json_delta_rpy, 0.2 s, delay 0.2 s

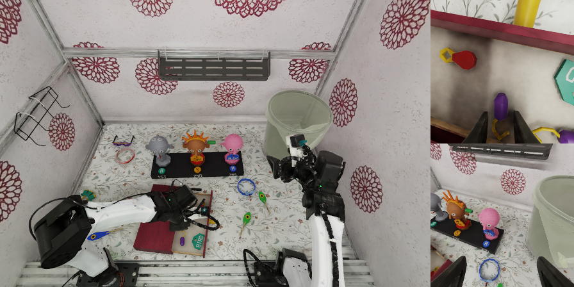R 298 -284 308, 87 36 -33, 39 -92 0, 79. L 186 47 34, 19 -24 -95, -98 -9 -17, 28. Camera -134 -58 887, 64 -1 -77, -1 -100 1

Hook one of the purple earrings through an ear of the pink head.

{"right": {"grip": 0.84}, "left": {"position": {"x": 0.3, "y": 0.1, "z": 0.3}, "rotation": {"roll": 0.4, "pitch": 0.0, "yaw": 0.0}, "grip": 0.05}}
